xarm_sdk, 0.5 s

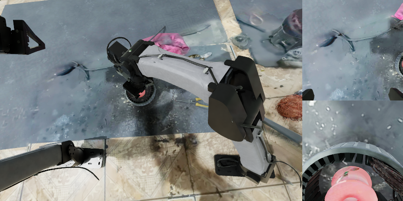R 281 89 37, 9 11 -99, 79 -61 0, 54. L 275 351 306, 48 -1 -88, 1 -100 2, 92. Camera 41 2 569, 34 6 -94, 5 -100 -4
right.set_servo_cartesian([280.8, 88.6, 37.0, -179.9, -8.2, 52.3])
right.set_gripper_position(498)
left.set_servo_cartesian([275.1, 351.1, 305.5, 178.9, -28.4, 0.9])
left.set_gripper_position(850)

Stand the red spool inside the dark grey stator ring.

right.set_servo_cartesian([278.5, 87.1, 29.9, -179.8, -7.9, 52.4])
right.set_gripper_position(396)
left.set_servo_cartesian([275.1, 351.0, 305.7, 178.9, -28.4, 0.9])
